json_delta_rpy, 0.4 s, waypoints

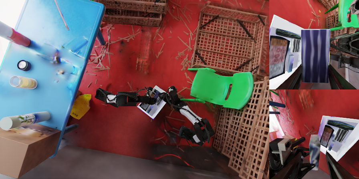R 214 -14 266, 5 60 -80, -7 -80 -60, 61. L 158 23 238, 30 -77 -56, -2 -59 81, 54. Camera 91 190 1558, 6 3 -100, 41 -91 0

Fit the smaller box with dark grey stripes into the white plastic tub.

{"right": {"position": {"x": -1.7, "y": 10.4, "z": -18.0}, "rotation": {"roll": -1.1, "pitch": 0.5, "yaw": 0.1}, "grip": 0.67}, "left": {"position": {"x": 0.2, "y": -0.4, "z": 1.5}, "rotation": {"roll": -0.3, "pitch": 0.0, "yaw": 0.1}, "grip": 0.14}}
